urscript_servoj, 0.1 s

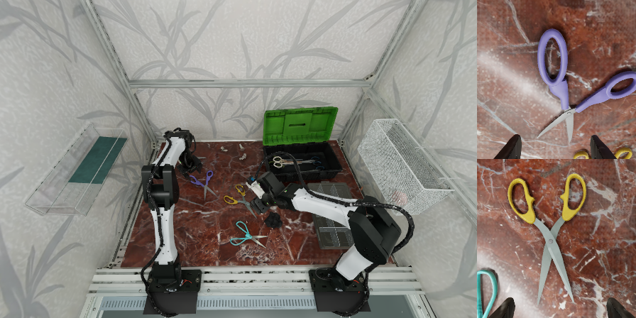R joints 44 96 60 -23 0 0, 293 -21 93, 38 37 -85, 70 -72 0, 70. L joints -1 131 117 -78 7 -44, 436 281 82, -4 -12 -99, 70 -71 5, 53. Camera -111 52 879, 63 1 -77, 0 -100 -1
servoj([0.7641, 1.6703, 1.0527, -0.4021, 0.0021, 0.0005]) # right
rq_move(62) # right
servoj([-0.0132, 2.2951, 2.0457, -1.3558, 0.1210, -0.7712]) # left
rq_move(110) # left

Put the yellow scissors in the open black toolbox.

servoj([0.7922, 1.7108, 1.0287, -0.1741, -0.0004, -0.0052]) # right
rq_move(73) # right
servoj([-0.0007, 2.2950, 2.0744, -1.3748, 0.1168, -0.7359]) # left
rq_move(108) # left
